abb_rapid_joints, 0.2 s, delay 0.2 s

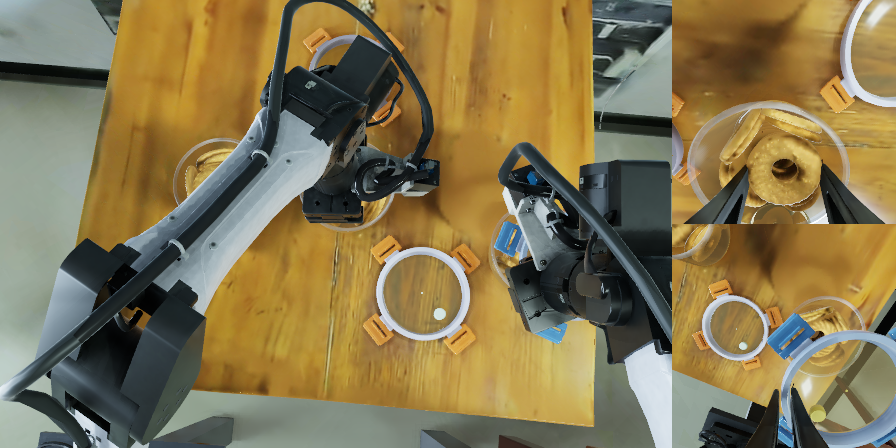R joints 3 77 63 -65 -4 -21, 260 -202 143, 20 9 -98, 41 -91 0, 8. L joints -29 123 99 -63 9 60, 364 2 60, -1 -16 -99, -100 -2 1, 58. Camera 155 2 782, 23 1 -97, 7 -100 1
T_ROB_R: MoveAbsJ [3.4,77.4,63.2,-64.7,-4.1,-20.6], vmax, fine, tool0;
T_ROB_R: g_MoveTo 8.2;
T_ROB_L: MoveAbsJ [-28.8,123.2,99.5,-62.7,8.6,59.9], vmax, fine, tool0;
T_ROB_L: g_MoveTo 58.0;

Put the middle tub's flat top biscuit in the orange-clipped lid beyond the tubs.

T_ROB_R: g_MoveTo 0.0;
T_ROB_L: MoveAbsJ [-27.0,124.9,116.4,-74.0,9.2,53.6], vmax, fine, tool0;
T_ROB_L: g_MoveTo 54.0;
